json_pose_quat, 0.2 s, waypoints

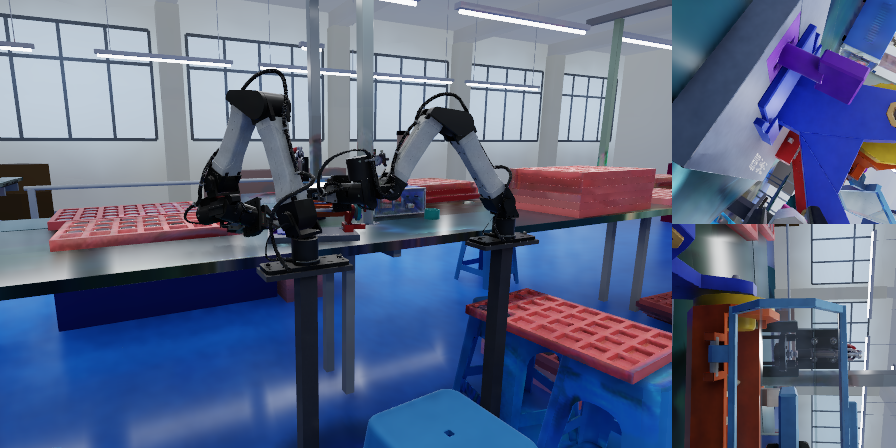R 262 146 149, 97 23 -7, 8 -2 100, 8. L 292 294 65, 38 -86 -35, 49 -14 86, 18. Camera -882 649 288, 89 -42 -18, -43 -90 0
{"right": {"position": [0.262, 0.146, 0.149], "rotation": [0.413, 0.465, 0.566, 0.542], "gripper": 0.008}, "left": {"position": [0.292, 0.294, 0.065], "rotation": [0.569, 0.754, 0.327, 0.006], "gripper": 0.018}}

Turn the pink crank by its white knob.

{"right": {"position": [0.262, 0.146, 0.145], "rotation": [0.412, 0.465, 0.567, 0.541], "gripper": 0.000}, "left": {"gripper": 0.013}}
